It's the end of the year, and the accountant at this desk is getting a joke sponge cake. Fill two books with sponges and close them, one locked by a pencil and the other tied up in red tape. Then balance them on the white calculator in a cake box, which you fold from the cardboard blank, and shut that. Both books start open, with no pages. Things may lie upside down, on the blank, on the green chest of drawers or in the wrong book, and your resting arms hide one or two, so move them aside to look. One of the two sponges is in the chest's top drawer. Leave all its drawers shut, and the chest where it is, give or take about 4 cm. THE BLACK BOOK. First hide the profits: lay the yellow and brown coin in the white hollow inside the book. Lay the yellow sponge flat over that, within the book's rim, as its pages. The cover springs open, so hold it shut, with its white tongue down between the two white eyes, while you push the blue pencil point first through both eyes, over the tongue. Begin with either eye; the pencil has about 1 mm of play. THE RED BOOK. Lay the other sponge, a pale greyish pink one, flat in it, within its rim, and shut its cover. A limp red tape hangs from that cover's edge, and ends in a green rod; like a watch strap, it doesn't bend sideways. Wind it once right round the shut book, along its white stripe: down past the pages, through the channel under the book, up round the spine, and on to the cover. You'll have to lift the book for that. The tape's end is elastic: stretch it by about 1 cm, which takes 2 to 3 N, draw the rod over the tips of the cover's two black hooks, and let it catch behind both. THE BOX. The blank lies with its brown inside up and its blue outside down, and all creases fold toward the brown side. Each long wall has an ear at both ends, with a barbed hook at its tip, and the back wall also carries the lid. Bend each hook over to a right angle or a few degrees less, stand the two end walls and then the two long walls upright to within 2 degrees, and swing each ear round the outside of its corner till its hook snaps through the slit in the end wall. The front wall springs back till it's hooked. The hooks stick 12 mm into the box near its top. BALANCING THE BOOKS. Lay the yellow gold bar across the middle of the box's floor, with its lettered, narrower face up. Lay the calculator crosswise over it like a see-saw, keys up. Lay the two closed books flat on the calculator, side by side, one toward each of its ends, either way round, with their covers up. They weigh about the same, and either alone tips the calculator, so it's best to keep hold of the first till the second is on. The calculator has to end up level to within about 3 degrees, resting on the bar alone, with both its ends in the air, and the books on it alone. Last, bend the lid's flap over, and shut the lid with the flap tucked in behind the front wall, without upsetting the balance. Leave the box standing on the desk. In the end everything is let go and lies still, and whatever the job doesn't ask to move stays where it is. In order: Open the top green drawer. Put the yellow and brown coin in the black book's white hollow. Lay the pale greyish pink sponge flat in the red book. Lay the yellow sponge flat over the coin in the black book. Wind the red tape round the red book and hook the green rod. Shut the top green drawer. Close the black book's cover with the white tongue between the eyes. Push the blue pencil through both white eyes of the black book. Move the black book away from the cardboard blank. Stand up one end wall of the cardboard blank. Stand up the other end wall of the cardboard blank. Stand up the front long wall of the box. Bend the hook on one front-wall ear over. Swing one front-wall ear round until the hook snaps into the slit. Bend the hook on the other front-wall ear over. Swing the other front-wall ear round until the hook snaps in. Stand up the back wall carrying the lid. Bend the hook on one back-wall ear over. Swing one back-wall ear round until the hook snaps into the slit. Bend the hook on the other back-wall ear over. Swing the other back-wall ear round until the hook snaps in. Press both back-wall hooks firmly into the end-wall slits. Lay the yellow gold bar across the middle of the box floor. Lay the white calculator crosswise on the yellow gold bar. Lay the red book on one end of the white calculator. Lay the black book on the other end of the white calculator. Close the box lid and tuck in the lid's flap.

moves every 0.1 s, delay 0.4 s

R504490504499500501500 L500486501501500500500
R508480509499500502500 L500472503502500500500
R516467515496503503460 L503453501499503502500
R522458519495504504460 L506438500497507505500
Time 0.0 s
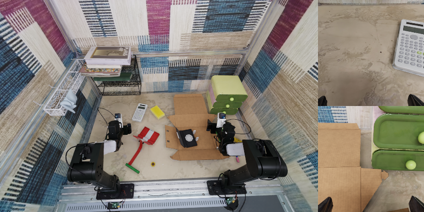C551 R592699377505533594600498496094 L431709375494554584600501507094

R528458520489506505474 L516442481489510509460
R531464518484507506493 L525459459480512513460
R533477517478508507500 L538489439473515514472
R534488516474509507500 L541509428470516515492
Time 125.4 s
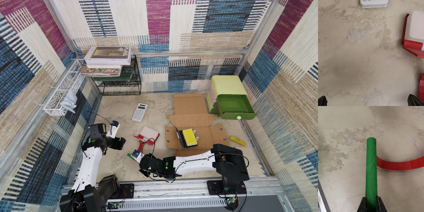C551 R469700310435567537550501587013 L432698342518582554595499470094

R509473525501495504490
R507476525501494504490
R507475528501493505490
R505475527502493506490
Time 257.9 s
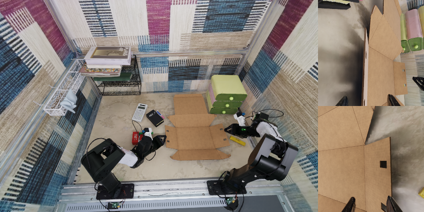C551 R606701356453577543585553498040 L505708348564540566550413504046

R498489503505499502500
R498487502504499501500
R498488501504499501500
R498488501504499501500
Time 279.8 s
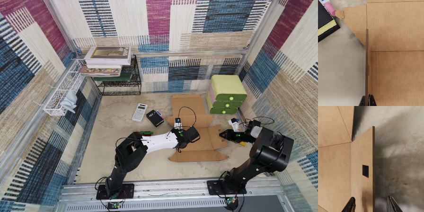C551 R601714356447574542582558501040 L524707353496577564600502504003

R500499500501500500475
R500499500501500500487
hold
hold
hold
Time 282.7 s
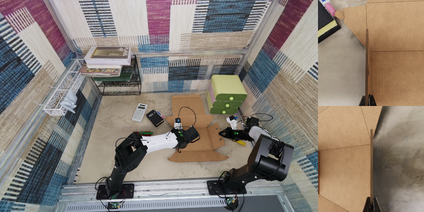C551 R595706355447573543581558502002 L523707353496577564600503503003

R497503499500501482499 L502500500
R497504499500501483499 L502500500
R497504499501501483499 L502500500
R497504499501501482499 L502500500
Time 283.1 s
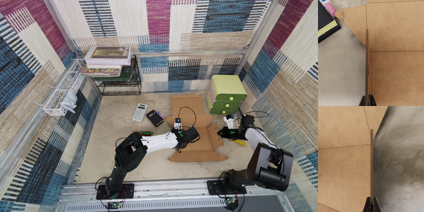C551 R592705355459580544590544502002 L523707353496577564600503503003

R497505499501501482499
R498505499501501482499
R498505499501501482499
R498506499501501482499
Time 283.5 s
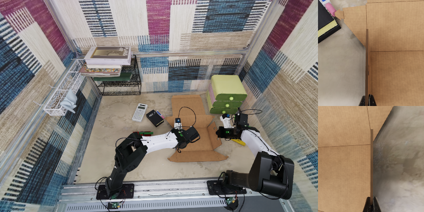C551 R589703355472585544595530502002 L523707353496577564600503503003

R501506499500501486499
R502506498500501486499
R501506498500501486499
R501506498500501487499
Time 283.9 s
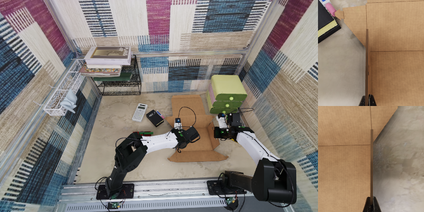C551 R586703355485588545599515502002 L523707353496577564600503503003

R504506498500501490499
R506506498500500494499
R505507498499499496499
R505507498498499496499
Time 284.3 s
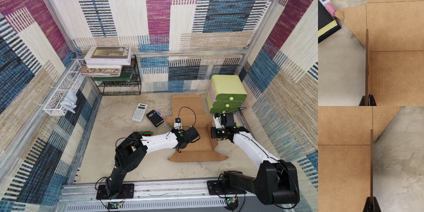C551 R584703355495589546600504502002 L523707353496577564600503503003

R505507498498499496499
R505507498498499496499
R505507498498499496499
R505507498498499496499
R504507498498499497499
R504507498498499497499
R504507498498499497499
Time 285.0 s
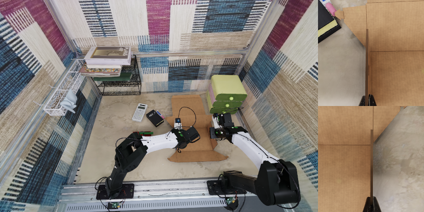C551 R583703355498589546600501503002 L523707353496577564600503503003

R504507498498499497499
R504507498498499497499
R504507498498499497499
R504507498498499497499
R504507498498499497499
R504507498498499497499
R506510498497499495499
R508512497497499494499
R508512497496499494499
R508512497496499494499
R508512497496499494499
R506510496497500496499
R504507496498500497499
R504507496498500497499
R504507496498500497499
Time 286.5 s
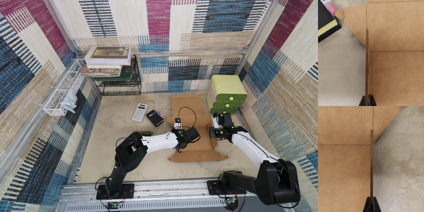C551 R583703355498589546600501503002 L523707353495577564600503504003

R504507496498500497499
R504507496498500497499
R504507497498500497499
R504507496498500497499
R504507496498500497499
R504507496498500497499
R505507496498500497499
R505507496498500497499
R504507496498500497499
R504507496498500497499
R504507496498500497499
R504507496498500497499
R504507496498500497499
R504504496498500497499 L500500500500500500527
R504500497498500497499 L500501500500500500527
R504500496498500497499 L500485501501498499518
R504500496498500497499 L498470502503497498500
R504500497498500497499 L497459503504496497500
R504500497498500497499 L496462502504496497500
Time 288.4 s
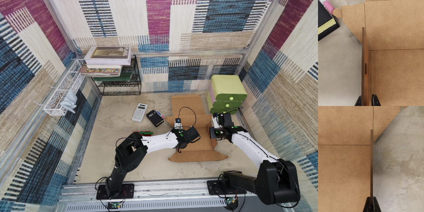C551 R583703356498589546600501503002 L524707352497578563600503502020

R504500496498500497499 L494460501504496498500
R504500496498500497499 L493459501504496498500
R504500497498500497499 L493457501504496497500
R504500496498500497499 L493459500504496497500
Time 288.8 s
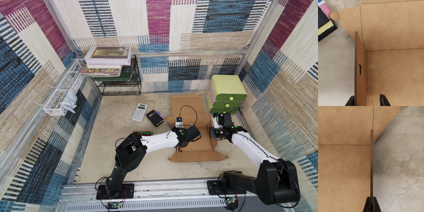C551 R583703356498589546600501503002 L525704353498578562600503501029

R504500496498500497499 L492462500504496497500
R504500496498500497499 L493468500504496497500
R504500497498500497499 L493473500504496497500
R504500497498500497499 L493479500504496498500
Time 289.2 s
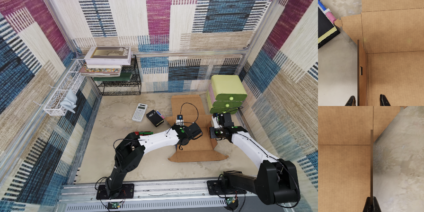C551 R583703356498589546600501503002 L525699353497579562600503500029

R504500496498500497499 L494482501504497498500
R504500497498500497499 L495484501503497498500
R504500497498500497499 L495487501503497498500
R504500497498500497499 L495489502503496498500
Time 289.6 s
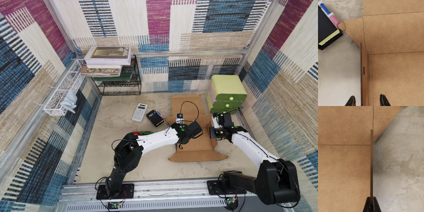C551 R583703356498589546600501503002 L525696353497579561600504500029

R504500497498500497499 L495488502503496498500
R504500497498500497499 L494488502504496498500
R504500497498500498499 L494488502504496498500
R504500497 L494488502504496498500
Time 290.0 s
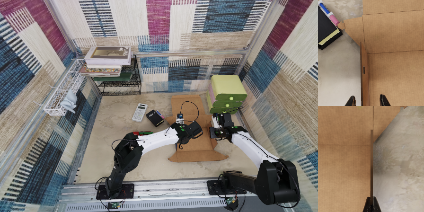C551 R583703356498589546600501503002 L525696352497579561600504499029

R503500498 L494487502504496498500
R502500498 L494488502504495498500
R502500498 L494488502504495498500
R502500498 L494488502504495498500
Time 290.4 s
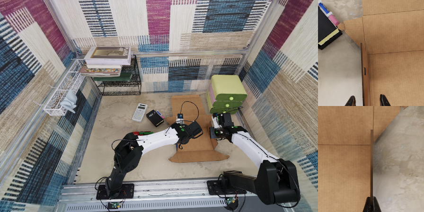C551 R584703356499589546600499505002 L525696352497579561600504499029

R502500498 L494488502504495498500
R502500498 L494487503504495498500
R502500498 L494488502504496498500
R502500498 L495488502503496498500
L495488502503497498500
L495488502503497499500
L495488502503497499500
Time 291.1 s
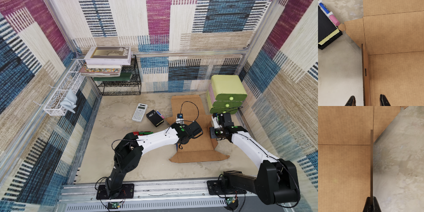C551 R584703355499589546600499505002 L525696352497579561600504500029

L495476502503497499500
L495464502504497498500
L500461489502506499500
L503465476500515500500
L508474463500525503512
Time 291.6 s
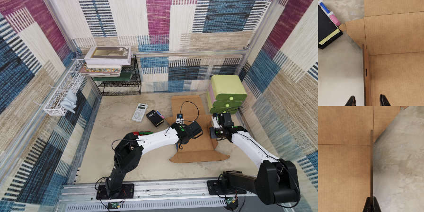C551 R584702355499589545600498505002 L524696352497579561600504500029

L513484458500532504512
L517492457502536505506
L520494459503537505500
L521492460505538503500
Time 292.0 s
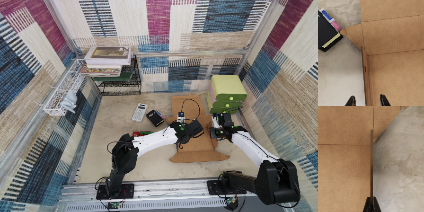C551 R584702355499589545600498505002 L526688349502579561600504492031

L523490461507538502500
L522489461510538501500
L524489460511538500500
L524493461513538499500
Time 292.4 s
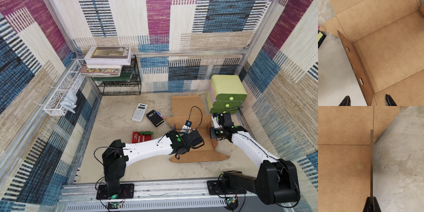C551 R584702355499589545600498505002 L529688334517580557590511458040

L524496462515537498500
L522505468517536497500
L522511473518535496500
L520521484520534496500
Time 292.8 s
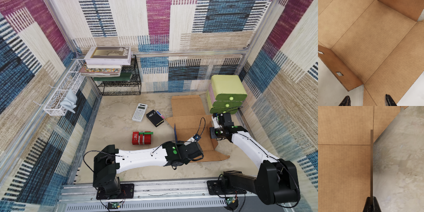C551 R584702355499589545600498505002 L534688321534578552566520428040

L520526491521534495500
L519525497520531494500
L519523501519527493500
L520513503515520492500
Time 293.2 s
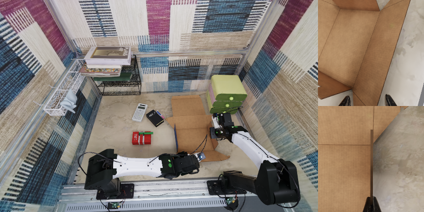C551 R584702355499589545600498505002 L536697311548574547534533412040

L517504504512515492500
L517492503508509491500
L514488503504505491500
L511486503502502492500
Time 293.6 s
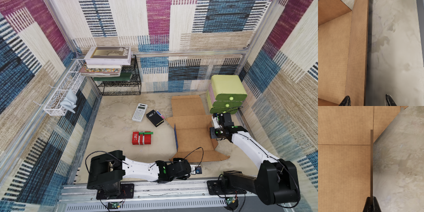C551 R584702355499589545600498505002 L537710309559569542505549413040

L509484504501499493500
L507486504501499494500
L506487504501499494500
L506487503500499494500
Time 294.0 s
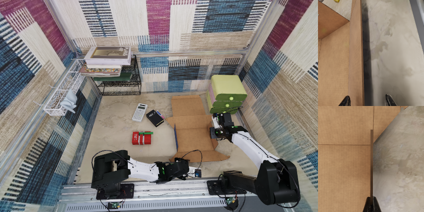C551 R584702355499589545600498505002 L540710309566563542499556417040

L507487503500499494500
L507487503500499494500
L507487503500499494500
L507487503500499494500
L507487503500499494500
L506487503500499494500
L505489503500499495500
L504490502500499496500
L503492502500499497500
L503493502500499497500
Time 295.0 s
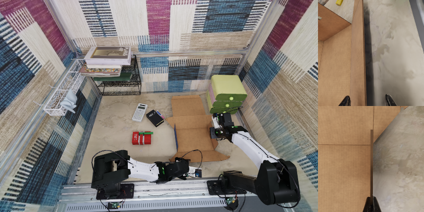C551 R584702355499589545600498505002 L541709309567562542500557418040

L503493501499499497500
L503493501499499497500
L502493501
L502493502
L502493502
L502494502
L502494502
L502494501
L502493501
L505495504499498497500
L507497505499497496500
L509498507499496496500
L510501507498496496500
L508505506498497498500
L504507505498497499500
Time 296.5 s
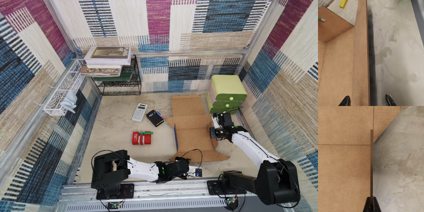C551 R584702355499589545600498505002 L541708310568560542501557418040

L502506503
L500504501499499500500
L497504499499500501500
L497504499
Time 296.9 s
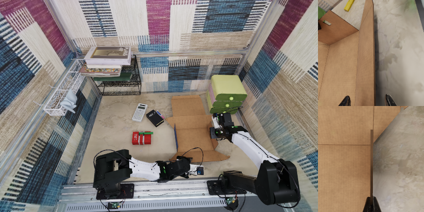C551 R584702355499589545600498505002 L544707311569558543505556417040

L497504499
L497504500
L497504500
L497504500
L497504500
L497504500
L497504500
L497504500
L497504500
L497504500
L497504500
L498503500
L499502499
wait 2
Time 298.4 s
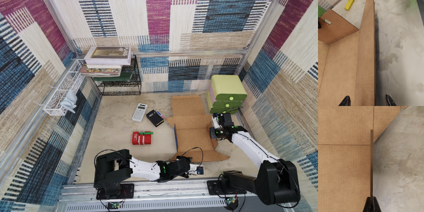C551 R584702355499589545600498504002 L544707312569558543505556417040

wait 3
L498512502500501502500
L497520505
L497525506499502503500
L500524507500502502500
L503516507
L506510506501503498500
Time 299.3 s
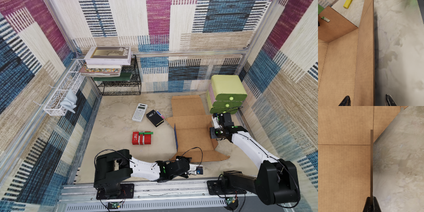C551 R584702355499589545600498504002 L543709312568559543505555417040

L506507505501503498500
L506504503501503498500
L505503500501503499500
L506496501502501498500
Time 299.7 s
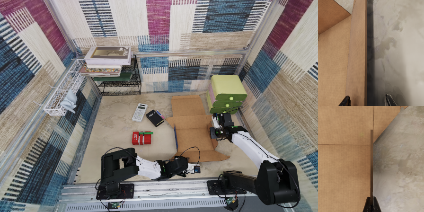C551 R584702355499589545600498504002 L541716314566562543504554416040

L507490502503500497500
L507491502503500497500
L507491502502500497500
L506491502502500497500
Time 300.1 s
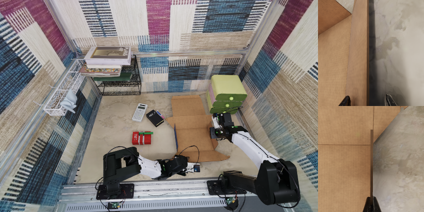C551 R584702355499589545600498504002 L541717315567561542504554416040

L506491502502500497500
L507491502502500497500
L507491502502500497500
L506491502502500497500
L506491503502500497500
L506491503502500497500
L506491502502500497500
L507491502502500497500
L507491502502500497500
L507491502502500497500
L509486503503500496500
L512482505504500494500
L512482505504500494500
L511483505504500494500
L508488503503500496500
L506492502502501498500
L504495501
L503496500501501499500
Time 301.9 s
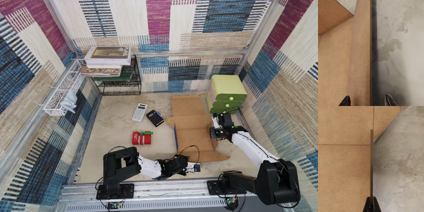C551 R584702355499589545600498504002 L542716316567560543505555416040

L503496500
L503496500
L503496500
L503496500
L503496500
L503496500
L503496500
L503496501
L503496501
L503496501
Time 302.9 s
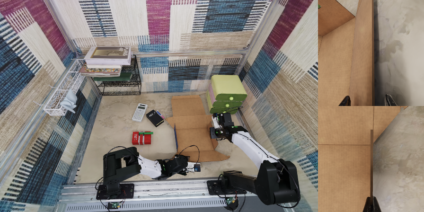C551 R584702355499589545600498504002 L542716316568560543505555417040

L503497501
L503496501
L503497501
L502497501
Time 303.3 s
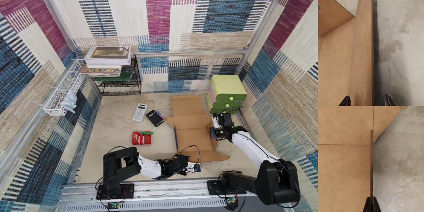C551 R584702355499589545600498504002 L542716316568559543505555417040

L502497501
L502497500
L502497500500500499476
L502497501500500499476
L502497501500500499487
L502497500
L502497500
L502497500
L504488503500500498500
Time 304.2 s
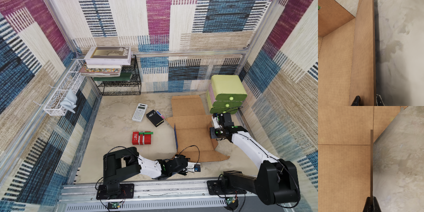C551 R584702355499589545600498504002 L542715316568559544505556417017

L505478506500501497500
L506474507500501497493
L505474509500501497494
L503480510
L500486510
L499487511
L499486512
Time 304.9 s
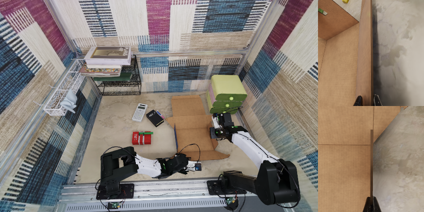C551 R584702355499589545600498504002 L543711317569558543505556417011

L499488510
L499491506
L498500503
L497507502500498501500
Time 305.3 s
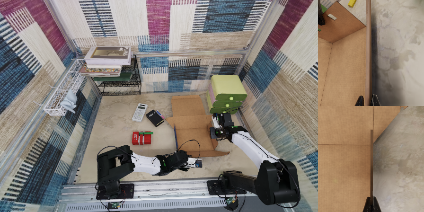C551 R584702355499589545600498504002 L544707320570558542504556417010

L497507502500498501491
L497507502500498501491
L497506502
L497505503
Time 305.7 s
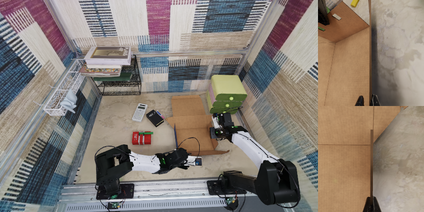C551 R584702355499589545600499504002 L543706321570558542504556417010

L497505503
L499497505495498499499
L500488507489499497499
L500486510484499497499
L499485511482499497499
L499488511482499498499
L499491510482499498499
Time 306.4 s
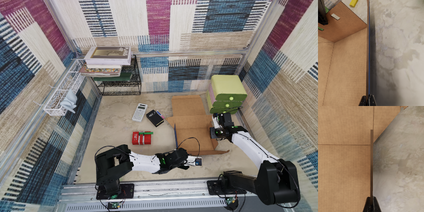C551 R584702355499589545600499504002 L543706321570559541504554416003

L498497510481499500499
L498502510480499501499
L499505510480499501499
L499508510480499501499
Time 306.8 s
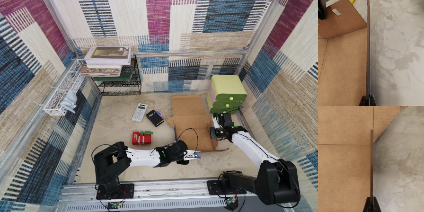C551 R584702355499589545600499504002 L543705324570564531504539408003

L498509509480499501499
L498508509480499502499
L498509506485499502499
L498509506486499502499
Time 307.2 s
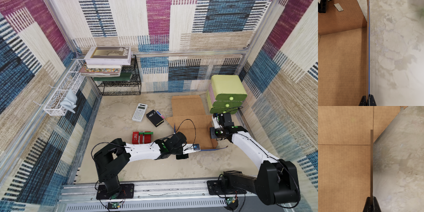C551 R584702355499589545600499504002 L543704327571568519505522403003

L497509505486499502499
L497509506486499502499
L497509504489499502499
L497509502492499502499
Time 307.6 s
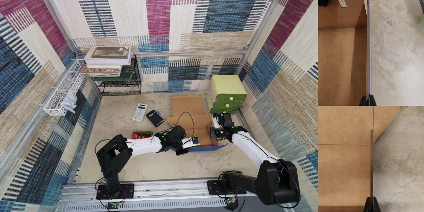C551 R584702355499589545600499504002 L543704329571570509505507400003

L497506501496499502499
L497503501499499501499
L497503501
L497503501
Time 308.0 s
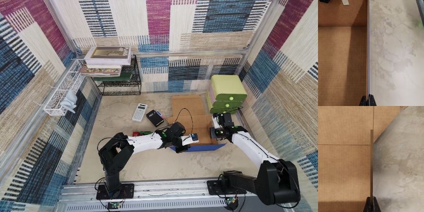C551 R584702355499589545600499504002 L543704331572570503505499400003

L497503501
L497503501
L497503501
L497503501
L497503501
L497503501
L497503501
L497503501
L497503500
L497503501
L497503500
L497503500
R500500499 L497503501
R500500499500500500527 L497502500
R500500499500500500527 L497500500
R499484502502501501518 L498500500
R497466512508502503500 L500500495
R496454517511502504500 L501500493
R496456521513503505500 L501500493
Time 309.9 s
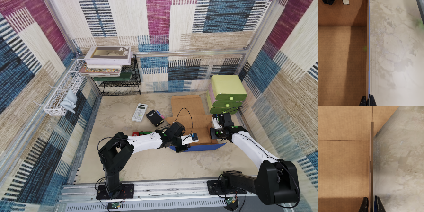C551 R585704353500591541600497505019 L542704332572570503506498400003

R495459520513503505500 L501500493
R495464517511502505500 L501500493
R494463517512502505500 L501500493
R495462519513502505500 L501500494
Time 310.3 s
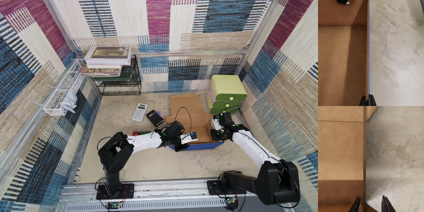C551 R585701350502593536600495507028 L542704333571570504507498400003

R494464519513503505500 L500500495
R494466519513503505500 L500500496
R494469519513503505500 L500500496
R495473519513503505500 L500500496
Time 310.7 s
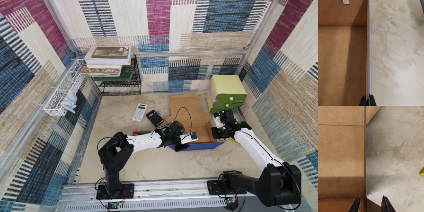C551 R585696350502594535600495507028 L542704333571570504507498400003

R495475520513503505500 L500500496
R495477522513503505500 L500500496
R495480523513503505500 L500500496
R495481524513503504500 L500500496
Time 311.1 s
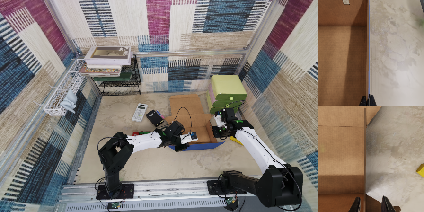C551 R585694349502594535600495507028 L542704333571570504507499400003

R495481524513503504500 L500500496
R495481524513503505500 L500500497
R495481524513503505500 L500500498
R494481524513503505500 L500500498
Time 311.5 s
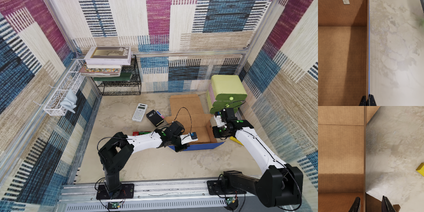C551 R586694349502594534600495507028 L542704333571570504507498400003

R494481524513503505500 L500500498
R494481524513503505500 L500500498
R494481524513503505500 L500500498
R494481524513503505500 L500500498
R494481524513503505500
R494481524513503505500 L500500498
R495481522512503505500 L500500498
R495483519511502504500
R496488514508501503500
